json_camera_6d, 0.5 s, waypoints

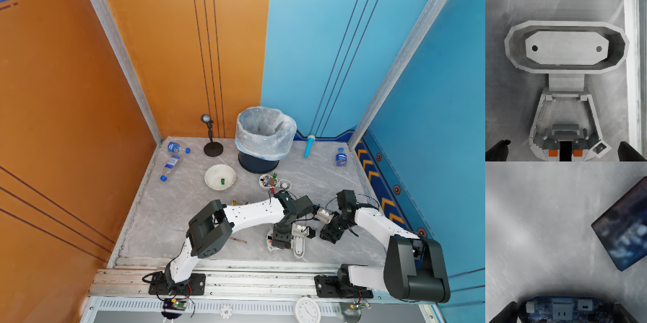R 362 300 863, -15 55 82, 65 -57 50, 72. L 160 297 796, 13 67 73, -22 74 -63, 87. Camera 865, 1 -64 -77
{"right": {"position": [0.362, 0.300, 0.863], "rotation": [-0.743, -0.612, 0.270, 0.652, -0.572, 0.498], "gripper": 0.072}, "left": {"position": [0.160, 0.297, 0.796], "rotation": [0.965, 0.080, -0.248, -0.224, 0.742, -0.632], "gripper": 0.087}}

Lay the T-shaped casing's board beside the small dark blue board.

{"right": {"position": [0.361, 0.299, 0.863], "rotation": [-0.743, -0.615, 0.263, 0.651, -0.573, 0.498], "gripper": 0.086}, "left": {"position": [0.168, 0.309, 0.805], "rotation": [0.964, 0.067, -0.256, -0.219, 0.745, -0.630], "gripper": 0.088}}
